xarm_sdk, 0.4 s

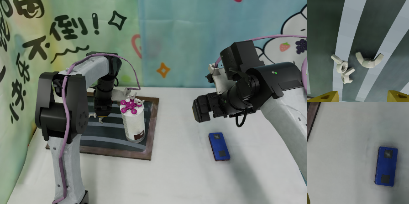R 262 -147 261, 44 13 -89, 29 -96 0, 90. L 390 243 77, -1 28 -96, -96 -26 -7, 41. Camera -118 -2 726, 65 5 -76, 7 -100 -1
right.set_servo_cartesian([262.3, -147.4, 261.0, 179.7, -27.6, 17.2])
right.set_gripper_position(810)
left.set_servo_cartesian([389.5, 242.7, 77.3, -176.0, 15.5, -73.8])
left.set_gripper_position(367)

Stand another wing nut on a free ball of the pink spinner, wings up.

right.set_servo_cartesian([262.6, -147.4, 261.0, 179.8, -27.6, 17.2])
right.set_gripper_position(807)
left.set_servo_cartesian([382.3, 244.9, 56.3, -179.6, 19.9, -79.0])
left.set_gripper_position(369)
